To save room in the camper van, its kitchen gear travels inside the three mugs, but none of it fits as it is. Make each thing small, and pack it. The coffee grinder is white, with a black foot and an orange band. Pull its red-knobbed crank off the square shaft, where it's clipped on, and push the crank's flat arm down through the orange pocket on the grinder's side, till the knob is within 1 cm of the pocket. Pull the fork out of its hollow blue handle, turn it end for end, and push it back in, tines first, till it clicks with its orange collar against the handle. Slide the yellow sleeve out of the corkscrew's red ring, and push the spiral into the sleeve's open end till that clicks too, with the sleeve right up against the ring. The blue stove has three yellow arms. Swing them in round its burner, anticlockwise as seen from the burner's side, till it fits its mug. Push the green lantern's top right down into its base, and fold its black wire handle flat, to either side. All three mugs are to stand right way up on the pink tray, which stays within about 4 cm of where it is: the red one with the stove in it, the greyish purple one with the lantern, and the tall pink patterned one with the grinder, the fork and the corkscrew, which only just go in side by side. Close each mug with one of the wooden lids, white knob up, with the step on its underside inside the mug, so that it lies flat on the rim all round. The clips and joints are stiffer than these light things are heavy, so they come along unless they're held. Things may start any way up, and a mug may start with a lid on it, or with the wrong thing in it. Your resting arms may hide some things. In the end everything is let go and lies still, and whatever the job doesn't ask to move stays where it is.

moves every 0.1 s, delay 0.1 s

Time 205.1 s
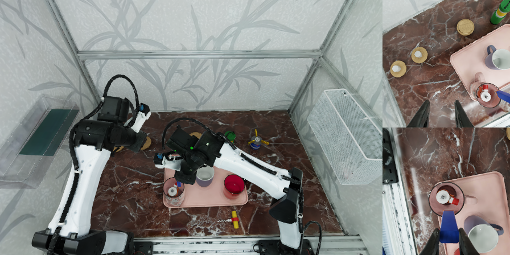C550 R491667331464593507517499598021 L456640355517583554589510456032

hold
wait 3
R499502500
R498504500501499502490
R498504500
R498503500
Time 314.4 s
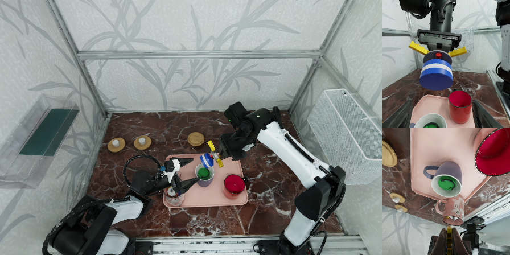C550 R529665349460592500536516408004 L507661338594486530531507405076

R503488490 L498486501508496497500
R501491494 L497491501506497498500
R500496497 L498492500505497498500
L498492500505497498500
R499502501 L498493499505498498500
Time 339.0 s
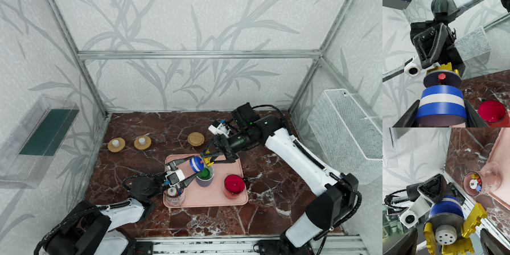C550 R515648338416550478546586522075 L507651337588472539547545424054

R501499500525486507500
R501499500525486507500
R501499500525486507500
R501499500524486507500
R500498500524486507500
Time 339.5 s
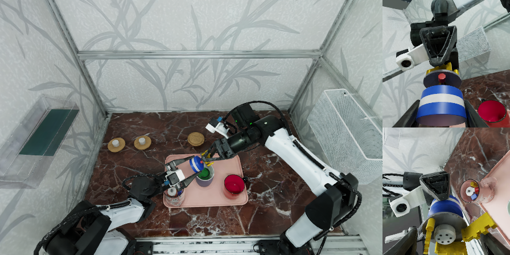C550 R515649338416550478533579552075 L507651337588472538547545424054

R500498500524487507500
R500497500524487507500
R500496499524487507500
R499495498525486507500
R499494497526486507500
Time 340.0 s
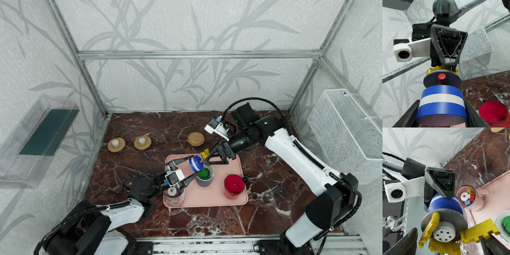C550 R515649338416550478519564575075 L506650337587471539548545425054

R500493497526486507500 L501502500
R499492496526486508500 L501502500
R499492495527485509500 L502502500
R499491494527485509500 L502502500
R499492494527484509500 L502503500
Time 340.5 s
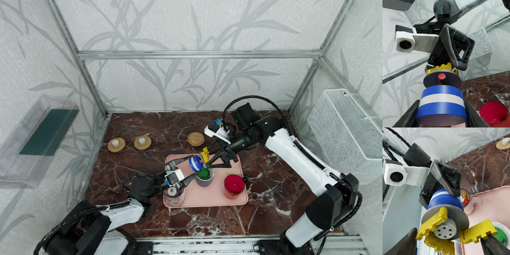C550 R515649338417551479503542591075 L506650337587471539549546425054

R499493494527484509500 L501503500
R499495495526484509500 L501503501
R499495495525485509500 L501503501
R499495495525485509500 L501503501
R499495495525484509500 L501502501
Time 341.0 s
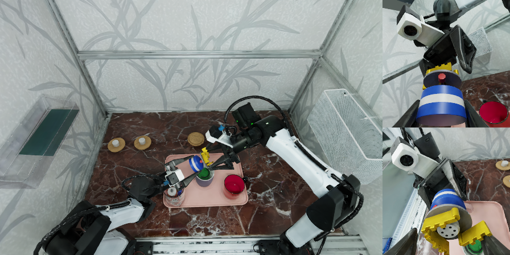C550 R515649338417552479485514598075 L506650337588471539548546425054

R498495496525484509500 L501502501
R498495497525484509500 L501502501
R498495498525484509500 L501502500
R497494499525484510500 L501502500
R496492500525484510500 L501502500
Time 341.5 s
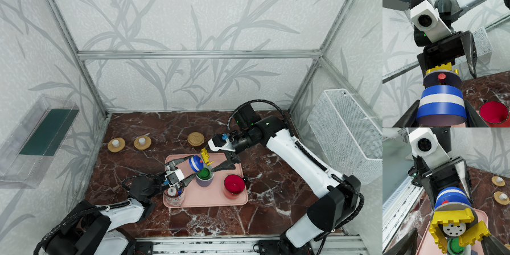C550 R516650338418553480468487594075 L506650337587471539549545425054

R495491501524484511500 L501502500
R494491502524485511500 L502503500
R494492501522485510500 L499498501
R495494500519486508500 L498493501503499498490
R496495499518487508500 L497491500503499497490
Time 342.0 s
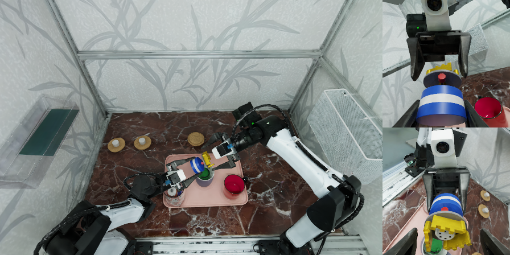C550 R515648340417552481456457579075 L507653337589476538545544423054

R496497499516487507500 L497491500503499497490
R496500498510491505500 L497492500503499498490
R496500497505494504500 L498493501502499498490
R497500497500496503500 L498495501
R497500497498497502500 L499496501
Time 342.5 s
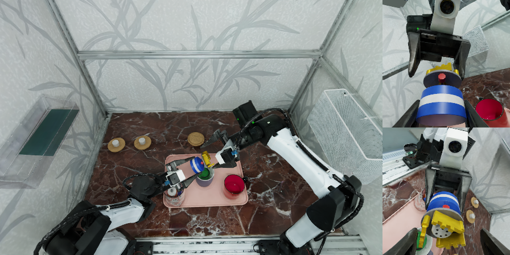C550 R515647340416551482450442564075 L507652336589474537546545423054

R497500497497498502500 L499497501
R497501497497498502500 L500498501
R498501496497499501500
R498501497497499501500
R499502498
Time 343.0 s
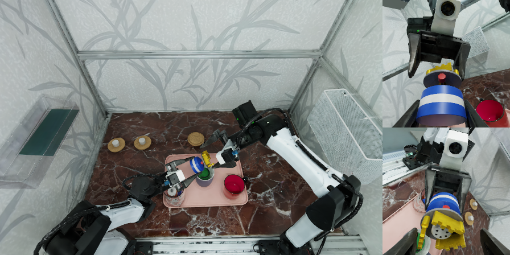C550 R514646340415550480450440563075 L507651336589473537546545424054

R499503499
R500503499
R501502499
R501502499
R501502499
hold
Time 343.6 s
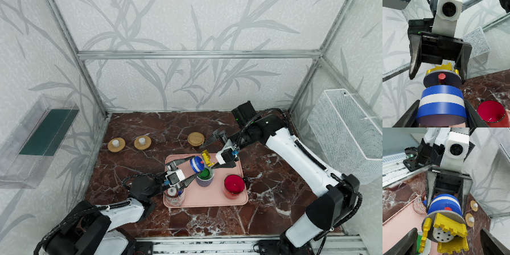C550 R514646340415549479450441564075 L507651337588473538546545424054

hold
hold
hold
R500499500500500499460
R500499500500500499460
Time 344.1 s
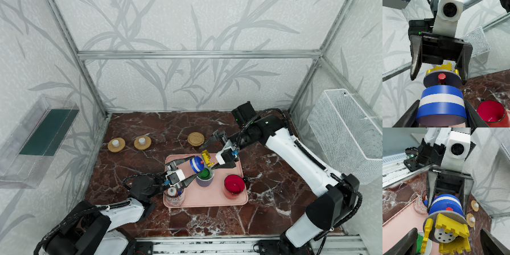C550 R514647340415549479450442564066 L507651337588473538547545424054

R500499500500500500460
R500498501500501500460
R500498501499501500460 L500499499503499501490
R500499501499501500460 L500499499503499501490
L499499499503499501490
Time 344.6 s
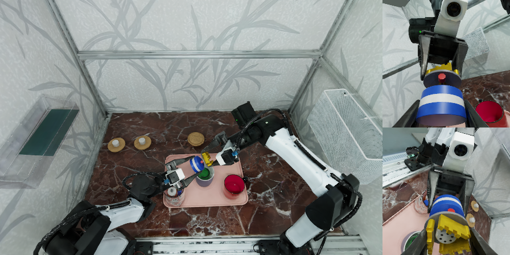C550 R514647339416549479449441563049 L507651337588473538546543422054

L499500500503499501490
L499500500503499501490
L500500499503499501490
L500500499503499501514
L500500499503499501512
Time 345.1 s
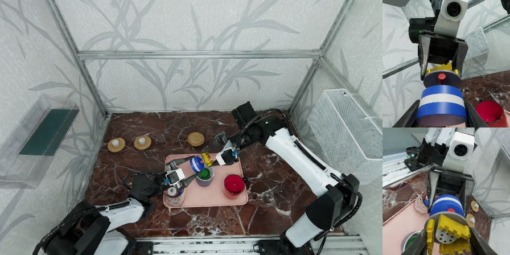C550 R514647339416549479449441563049 L507651337588473538546543423054

L499500500503499500511
L500503501496501499500
R500499501504498501490 L501507502493502500500
R500499501504498501490 L502509502491502500500
R517499498495503492490 L491512493492505500500
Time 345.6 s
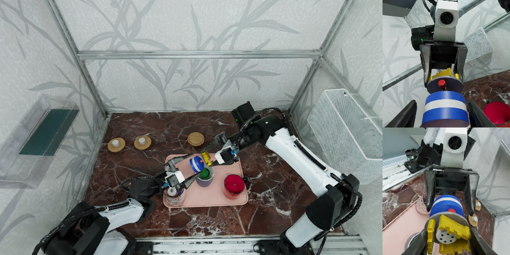C550 R514647339416549479450444567048 L506649336588470538548550428065

R534500496486508483490 L480514484493507500500
R545502501479519473490 L470524486489503503500
R551509503474528465490 L467527490486500505500
R549521500471536460490 L476516499484498505500
R548530499469542457490 L483511508481496505500
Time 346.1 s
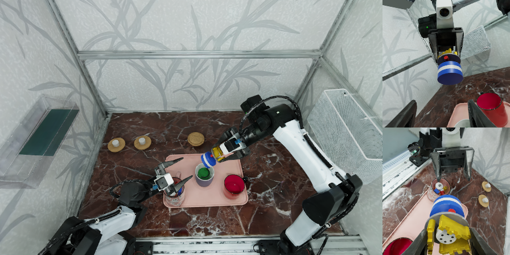C550 R526645343425564486455465582048 L497652334587473542550545425065

R546540498472548456490 L492507522478494505500
R545542500476551456490 L495503534476491505500
R540547498482552458490 L498503548475488505500
R538549496487552459490 L498507554474486505500
R533552493494548462490 L496520552476487505500
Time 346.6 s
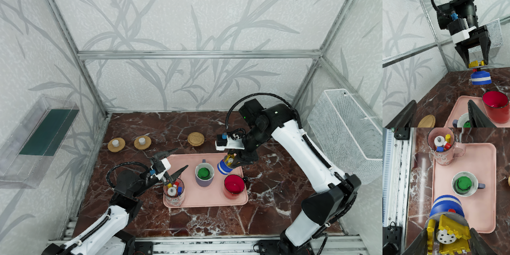C550 R540660342460591492501509600048 L494647344583484554556533424065

R528550495501545465490 L494530547478488505500
R522548497505536472490 L493528530484492504500
R517546500507528477490 L495517515490496502500
R512528505508519486490 L497504505496498500500
R508512507508511492490 L498499503
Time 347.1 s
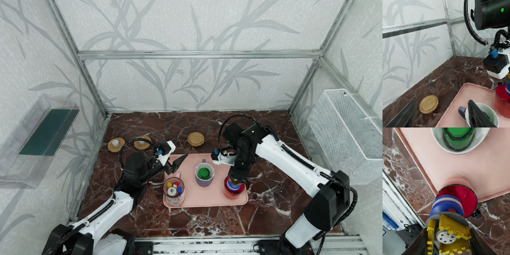C550 R548681335496600494546508589048 L492655357577501564563520425065

R505500508507506497490 L499498502
R505499505505503498490 L499497502
R505499502504501497490 L499498502
R506499501504500497490 L499499501
R505499500503500498490
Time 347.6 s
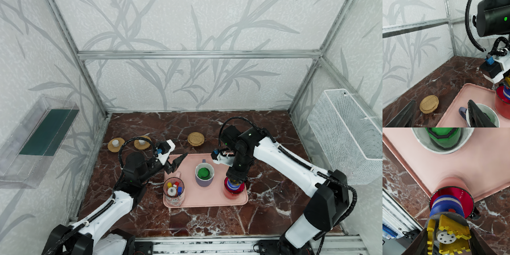C550 R548683337499600498553502585048 L492655357576501565564519425065

R504498499
R502498500
hold
hold
hold
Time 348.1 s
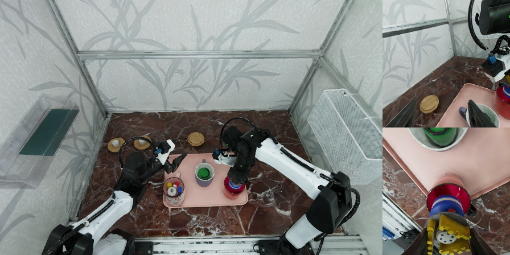C550 R549682337500600500553500585048 L492655357576501565564519425065

hold
R499502501500499499490
R498504502500497499490
R498504502
R499503502
R499512501
R499521501
R499531501
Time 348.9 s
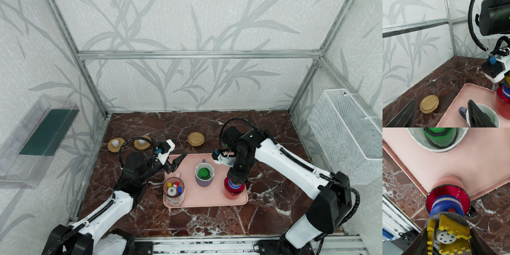C550 R549684337501600501552499585048 L492655357576501565564519425065

R498531503
R496524505
R495519506
R495517506
R497518505
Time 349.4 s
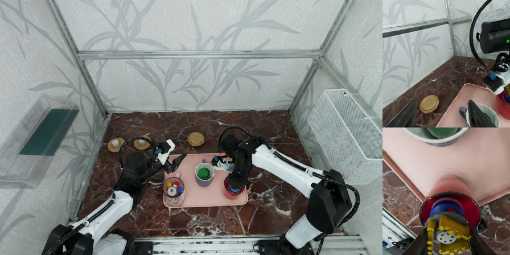C550 R550693337501600500552499585048 L492655357576501565564519425065

R497516504
R497515504
R498512503
R498513503
R499513502
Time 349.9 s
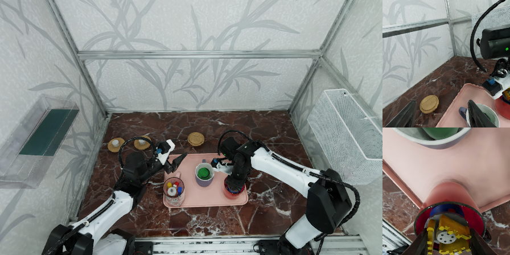C550 R549697337500600501552499585048 L492655357576501565564519425065

R499514502
R499513501
R499510501
R499508502
R499507501
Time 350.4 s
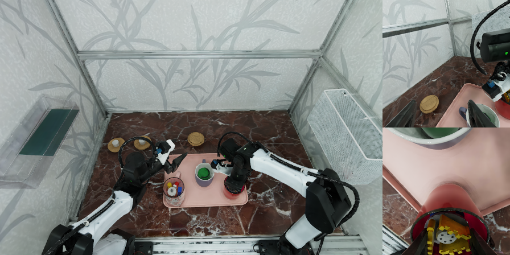C550 R549700337500600502552499585048 L492655357576501565564519425065

R500506501
R500506501
R500505500
R500503501
hold
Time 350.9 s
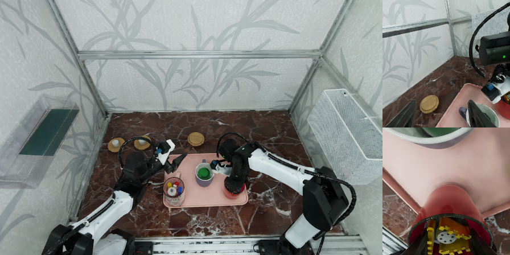C550 R549701337501600501551499586048 L492655357576501565564519425065

hold
hold
hold
R500499500500501500514 L500500500500500500519
R500499500500501500505 L500500500500500500519
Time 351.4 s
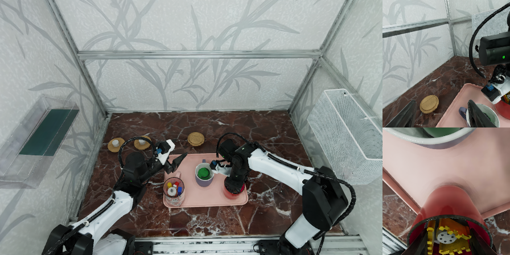C550 R549701338501600500551499586048 L492655357576501565564519425070

L500500500500500500510
hold
hold
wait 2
R503486495498500499500 L502523518489495503500
R507472491496500497500 L503545535477490506500
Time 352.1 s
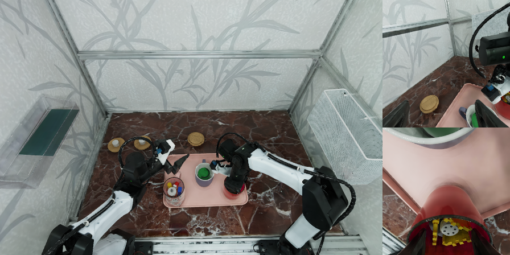C550 R549701338501600500551499586054 L492655358576502565564519425084

R502456498500506501500 L506561549465485511500
R498447506505511506500 L506561554460482514500
R512447515513521513500 L508551550461481517500
R527448522519529518500 L506550546461481519500
R543458524521533519500 L507549542464482521500
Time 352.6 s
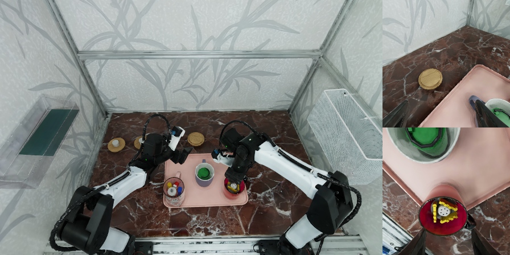C550 R547687341497600506557497582054 L494674375563536569574501432084

R546469525520533518500 L507548540466483522500
R539480524516526515500 L510546536471486521500
R532484526514521513500 L512544534476488519500
R515489519510512510500 L512544526482491515500
R503493512507505507500 L512543521488494511500
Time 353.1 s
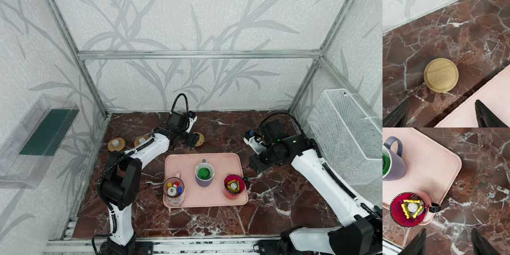C550 R569673350488593534587493549054 L502689399537573557585498448084

R495496506504501505500 L507530508492496507500
R494498503503500504500 L504515502495498504500
R495498502503500504500 L503501499
R495499502503500504500 L504494501
R496498502502500503500 L505496501
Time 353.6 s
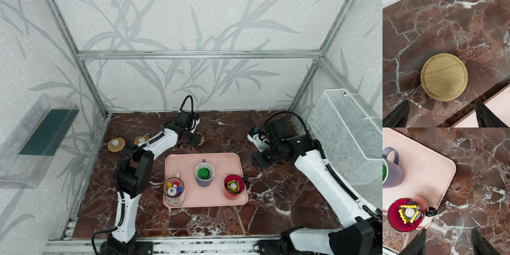C550 R570673352486592537589495546054 L503699402529581551587500451084

R497498502 L504497501
R499498502 L504498501
L504500500
L502503499
L500503499
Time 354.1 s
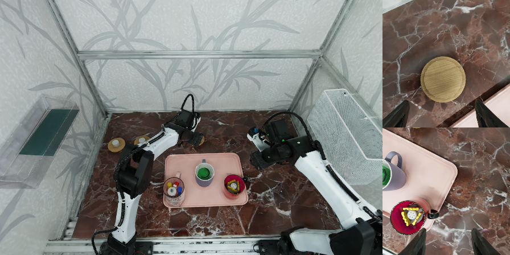C550 R569672352484591539589496546054 L504698402529581552587500451084

L500502500
hold
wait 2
L503508507501500500500
L506515512
L507515512
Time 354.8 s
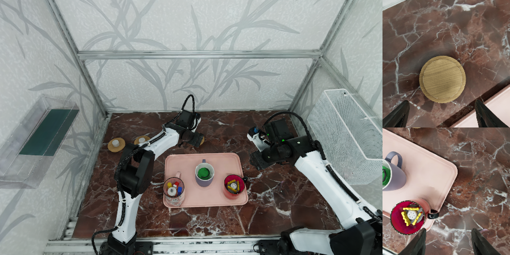C550 R569672352484591539589496546054 L504699403528581551588500452084

L507515511
L507510510
L507505511503500498500
L507504510503500499500
L505504508
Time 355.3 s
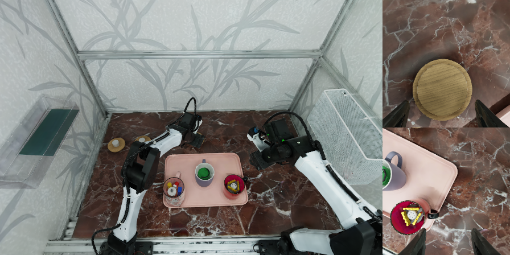C550 R569672352484591539589496546054 L506707406527582550588500452084

L505504508
L505504507
L505504508
L505504507
L504502506
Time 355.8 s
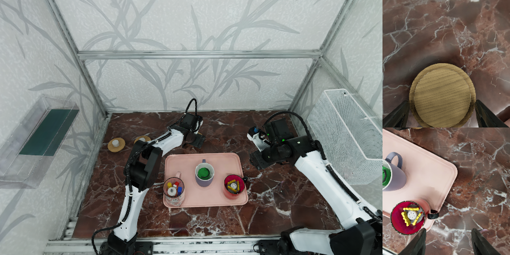C550 R569672352484591539589496546054 L507710408527582550588501452084

L503500504
L503498503
L503498503
L503498503
L503498503
L502498502
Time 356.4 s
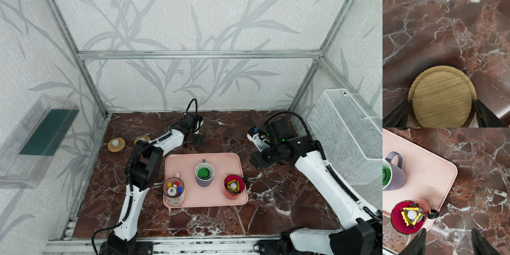C550 R569672352484591539589496546054 L507710408527582551588501452084

L501499502
hold
hold
hold
hold
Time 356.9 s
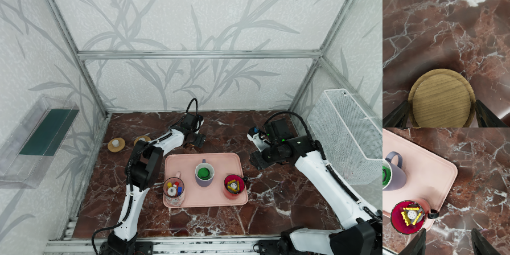C550 R569672352484591539589496546054 L508710409528581552588501452084

L499504499499500500495
L500506499499500500495
L500507499
L499505499
L499504498
L499504498
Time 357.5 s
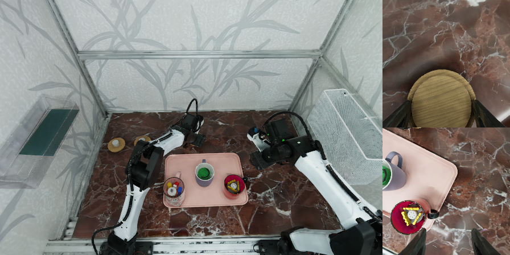C550 R569672352484591539589496546053 L508710409528581552588501452079

L499504498
L499504498
L499504498
L499504498
L499504498
L499504498
L499504498
L499504498
L499504498
L499504498
R500500500500500500508 L499504498499500500460
R500500500500500500508 L499504498499500500460
R500500500500500500506 L499504498499500501460
L499504497499500501460
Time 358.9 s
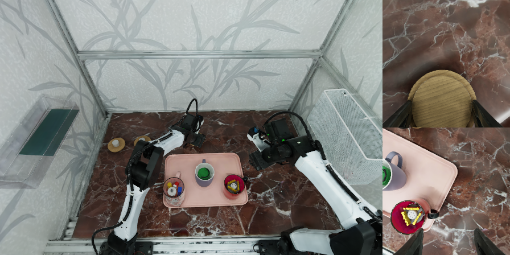C550 R569672352484591539589496546060 L508710410528580553588500452076

L498504497499500501460
L498503498
R478483503513496508500 L496492493496500502490
R457465507525492515500 L494481489494500503490
R440449498538485524500 L497465478484498495490
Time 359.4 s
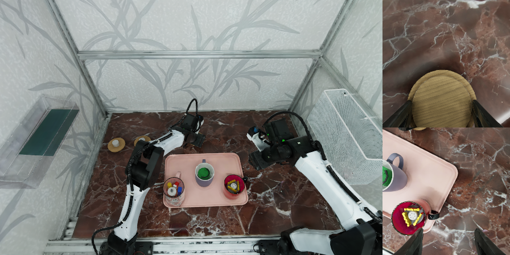C550 R566670352481589542588496548061 L508710410528580553588500452075

R435440490543480530500 L502448468475495487490
R439443486543478532500 L505427461466489474490
R442444488542477532500 L505408461463483465490
R446451492539478530500 L502403456459478462490
R450454494537479529500 L500404448455477462490
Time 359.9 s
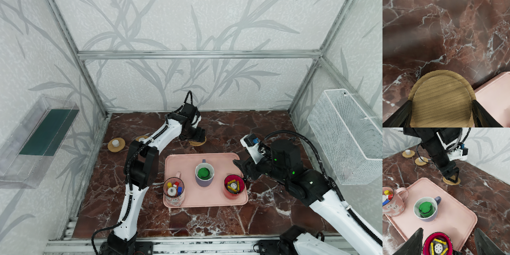C550 R545654346444549567574494567061 L509698400540588526589469468075

R455460498532481525500 L502404439452478463490
R459464500530482523500 L504401435452478463490
R462473505524485519500 L503401433453479465490
R464484508520487515500 L500402433455481467490
R464489512514491511500 L498409434460484472490
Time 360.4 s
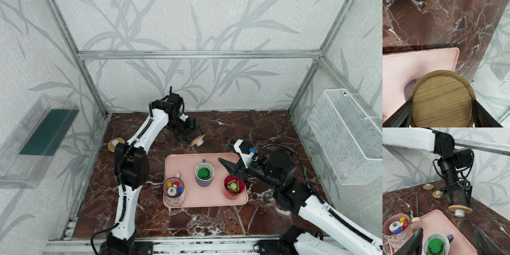C550 R529649347423514562561489578061 L508675382568573495571435526075

R464493515509494507500 L497416438464487475490
R475487508508496506500 L498424445471490479490
R487481504508498506500 L498428450476492482490
R496477500508499506500 L498442465486495486490
R498480499507499505500 L499454477493497489490
